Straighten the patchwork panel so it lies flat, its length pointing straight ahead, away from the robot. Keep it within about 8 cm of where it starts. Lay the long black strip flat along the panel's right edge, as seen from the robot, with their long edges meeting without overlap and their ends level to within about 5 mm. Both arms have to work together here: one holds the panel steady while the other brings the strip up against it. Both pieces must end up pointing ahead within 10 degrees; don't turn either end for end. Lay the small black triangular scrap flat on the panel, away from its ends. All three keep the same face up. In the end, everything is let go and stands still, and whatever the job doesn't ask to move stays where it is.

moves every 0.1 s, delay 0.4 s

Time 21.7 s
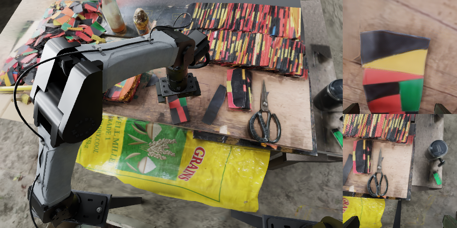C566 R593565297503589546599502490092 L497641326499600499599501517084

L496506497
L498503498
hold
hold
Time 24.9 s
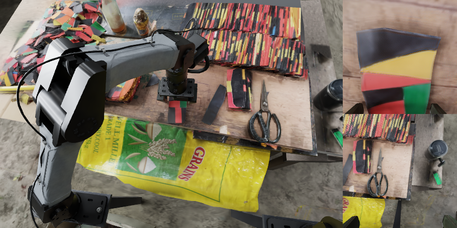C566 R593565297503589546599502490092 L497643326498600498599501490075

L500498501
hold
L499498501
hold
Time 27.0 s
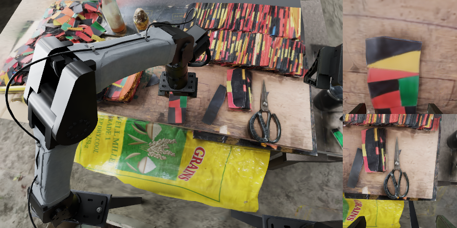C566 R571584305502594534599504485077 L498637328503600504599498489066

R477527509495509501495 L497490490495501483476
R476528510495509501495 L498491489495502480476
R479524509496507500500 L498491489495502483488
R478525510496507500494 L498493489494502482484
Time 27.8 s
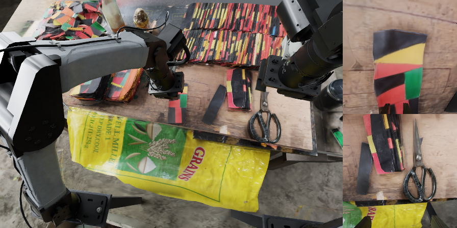C566 R554602311503598521596503473065 L495637326525597500596475490009

R477513514499506502500 L502493491495502483500
R477517512498506503500 L502495491496502488500
R475517514498507504500 L505498492498502491500
R470522515496507504500 L503501493499502493500
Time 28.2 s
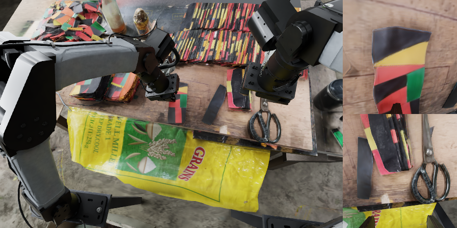C566 R547611313504599513595500468057 L494640326539592496591460492000

R471523512495507504500 L501504492498502494500
R477516509497506503500 L500503493498501495500
R481511508498506503500 L500503493498501496500
R482508509499505503500 L499504493497501497500
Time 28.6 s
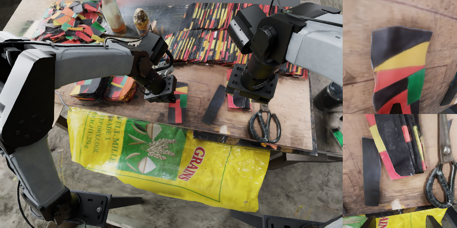C566 R541618316504600508593499462056 L495642325547588494588453492000

R484509508498504503500 L499504493497501497500
R486509505498503502500 L499505493497501497500
R487507504498503502500 L499505493497501497500
R489503504 L498505492496501497500
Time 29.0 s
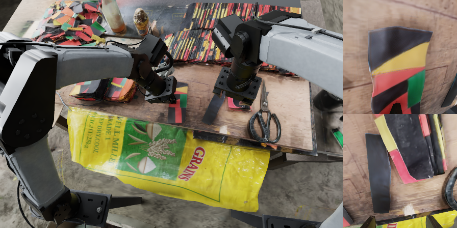C566 R535625318503600503590498457056 L495642325549587495587451491000

R489503504 L498506492496501497500
R490504504499502502500 L498505492496500497500
R489506503 L498505492496500498500
R489506503498502502500 L498505492497500500500
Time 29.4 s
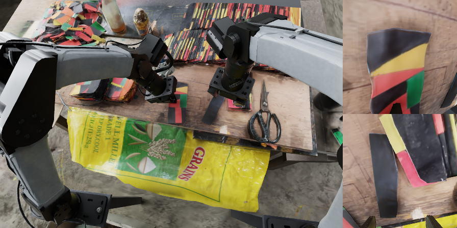C566 R533628319502600500589498454056 L495642326549587495587451490000

R491503502 L498505493
R492501503 L498505494
R494499502 L498505494
R494499502 L497505495
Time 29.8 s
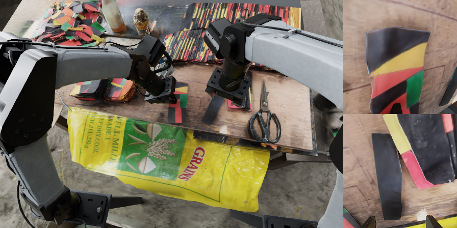C566 R531630320501600499588499453056 L495642325552585494585448491000

R495500501 L497505495
R495500502 L497504495
R496500501 L497504495
R497500500 L497505495
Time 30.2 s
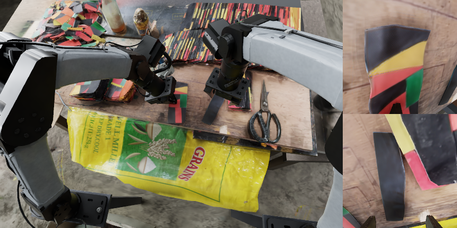C566 R530631320500600498588499452056 L495642325552585494584447491000

L497505495
L497505495
L497504495
L497505495
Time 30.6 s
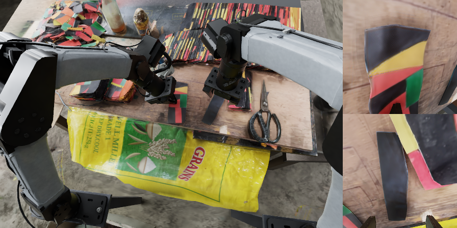C566 R529631321499600498588499452056 L495642325552585494584447491000

R496509501500499500500 L497505495
R493516502500498500500 L497504495
R494516501 L497505495
R496517501 L497505495
R499516501 L497505495
R501518499 L497504495
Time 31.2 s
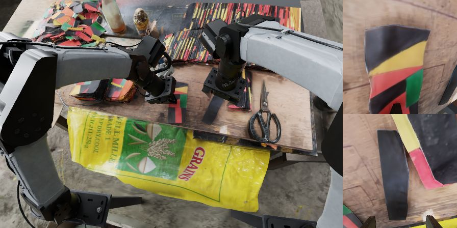C566 R529632320499600497588499452056 L495642325552585494584447491000

R503517495 L497504495
R504516494 L497504495
R503515494 L497505495
R503516495 L497505495
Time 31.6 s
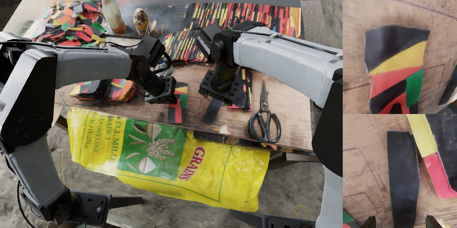C566 R527635322499600499588501453056 L495642325552585494584447491000

R504515494 L497505495
R504515494 L497504495
R503515494 L497505495
R503513495 L498504495
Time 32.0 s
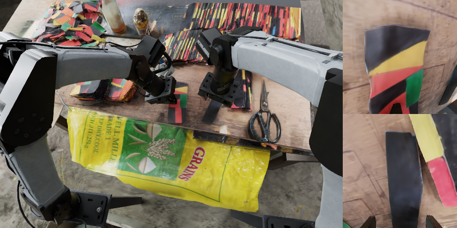C566 R527638322499600499588501453056 L495642325552585494584447491000

R504511494 L497505495
R504508494 L497505495
R503507495 L497505495
R503507495 L497505495
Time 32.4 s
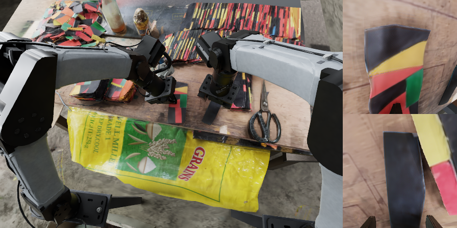C566 R527641322499600499588500453056 L495642325552585494584447491000

R503507495 L497505495
R503506496 L497505495
R502503498 L497505495
L497505495
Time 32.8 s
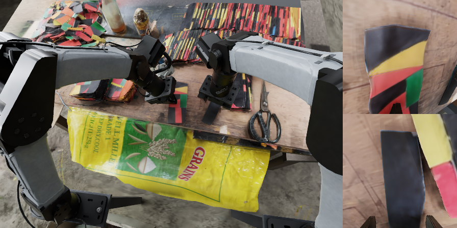C566 R527642322499600498588500453056 L495642325553585494584447491000

L497505495
L497505495
L497505495
R500500500501500500475 L497505495
